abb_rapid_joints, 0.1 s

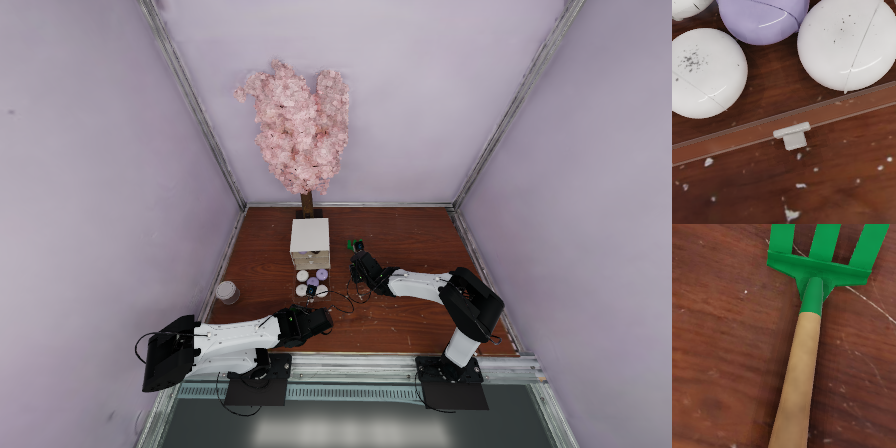R joints 47 101 54 -3 24 21, 341 -35 70, 69 16 -70, 27 -96 5, 54. L joints -68 63 27 -37 -35 -48, 162 165 58, 62 1 -78, -19 -97 -16, 54. Camera -116 50 876, 64 2 -77, 1 -100 -1
T_ROB_R: MoveAbsJ [47.0,101.5,54.4,-2.6,23.6,20.8], vmax, fine, tool0;
T_ROB_R: g_MoveTo 53.7;
T_ROB_L: MoveAbsJ [-68.1,62.8,26.6,-37.3,-35.2,-47.9], vmax, fine, tool0;
T_ROB_L: g_MoveTo 54.2;

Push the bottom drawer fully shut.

T_ROB_R: MoveAbsJ [49.2,104.8,51.9,7.5,32.6,27.9], vmax, fine, tool0;
T_ROB_R: g_MoveTo 52.6;
T_ROB_L: MoveAbsJ [-74.7,73.3,21.7,-20.1,-49.5,-67.2], vmax, fine, tool0;
T_ROB_L: g_MoveTo 54.1;
